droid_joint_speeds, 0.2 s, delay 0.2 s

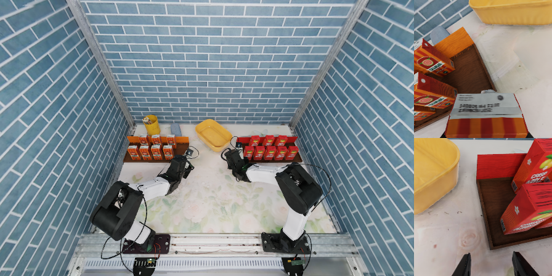R joints 36 106 55 2 38 26, 411 -138 75, 78 -20 -60, -15 -98 13, 44. L joints -27 87 35 15 -18 13, 370 172 98, 82 -7 -57, -33 -87 -36, 47. Camera -116 51 890, 64 -1 -77, 0 -100 1

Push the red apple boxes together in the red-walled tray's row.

[-0.06, 0.24, 0.18, 0.12, 0.01, -0.12, 0.70, 0.11, 0.62, -0.14, 1.20, -0.04, -0.31, 0.54]
